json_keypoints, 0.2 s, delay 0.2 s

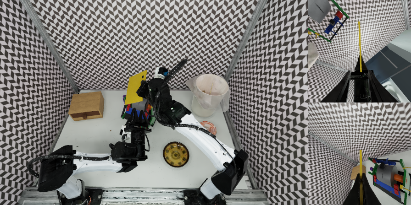R 395 -9 416, 89 42 -20, 19 -72 -67, 4. L 279 13 352, 97 5 24, -21 69 69, 40. Camera -103 -68 887, 63 2 -78, 1 -100 -1
{"right": {"points": [288.9, -59.1, 439.1, 392.8, 0.2, 423.8, 397.6, -17.3, 407.5]}, "left": {"points": [162.8, 6.8, 323.1, 272.8, 33.8, 372.7, 285.3, -7.6, 331.2]}}

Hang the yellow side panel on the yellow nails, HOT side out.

{"right": {"points": [255.3, -98.8, 428.4, 361.9, -55.7, 392.9, 362.8, -72.0, 381.3]}, "left": {"points": [161.4, 9.4, 325.9, 271.4, 36.6, 375.6, 284.0, -5.2, 334.1]}}
